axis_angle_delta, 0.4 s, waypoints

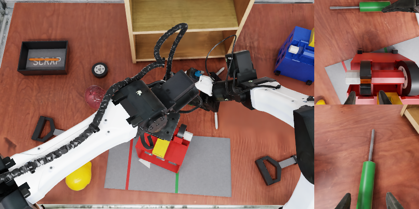R 380 -81 47, 19 74 -64, 97 -25 0, 45. L 250 19 166, 23 -8 -97, -38 -92 -1, 30. Camera 22 22 855, 37 0 -93, 0 -100 0

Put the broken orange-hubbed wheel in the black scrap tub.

right position: 0.0 0.0 0.0; rotation: 0.46 -0.72 0.51 0.1; gripper: 4.6
left position: 1.0 -0.4 -1.7; rotation: -0.64 -0.40 -0.66 1.7; gripper: 2.8
